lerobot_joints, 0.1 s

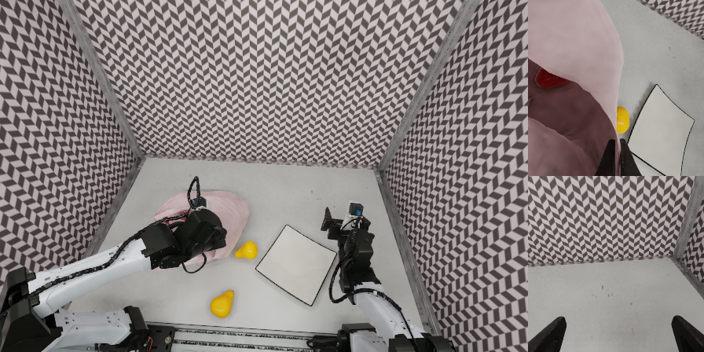R joints 6 61 19 34 8 3, 352 -295 193, 99 -5 -15, -5 -100 -4, 92. L joints -50 68 55 -34 -19 -56, 256 85 194, 65 -29 -70, 6 -90 43, 3. Camera -116 -48 881, 66 2 -75, 5 -100 2
{"right_j1.pos": 5.7, "right_j2.pos": 61.2, "right_j3.pos": 18.8, "right_j4.pos": 33.9, "right_j5.pos": 8.1, "right_j6.pos": 3.3, "right_grip.pos": 100, "left_j1.pos": -49.9, "left_j2.pos": 68.1, "left_j3.pos": 54.5, "left_j4.pos": -34.0, "left_j5.pos": -18.7, "left_j6.pos": -55.6, "left_grip.pos": 3}

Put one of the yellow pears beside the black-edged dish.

{"right_j1.pos": 9.1, "right_j2.pos": 58.4, "right_j3.pos": 36.3, "right_j4.pos": -9.2, "right_j5.pos": 3.6, "right_j6.pos": -1.5, "right_grip.pos": 100, "left_j1.pos": -41.0, "left_j2.pos": 55.4, "left_j3.pos": 50.2, "left_j4.pos": -31.1, "left_j5.pos": -5.8, "left_j6.pos": -55.6, "left_grip.pos": 0}
